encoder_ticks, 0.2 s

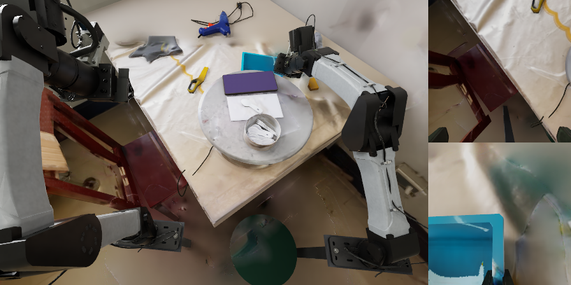R joints 19 150 135 -32 4 26, 632 -100 67, 66 17 -73, -4 -96 -26, 9. L joints 14 77 99 -85 5 10, 271 361 305, 47 2 -88, 4 -100 0, 92. Camera -29 85 658, 46 7 -88, 9 -100 -4
2268,3754,3587,1680,2088,2342,9,2205,2918,3171,1086,2106,2165,92

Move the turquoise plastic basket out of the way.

2264,3722,3575,1684,2089,2343,0,2205,2918,3171,1086,2106,2165,92
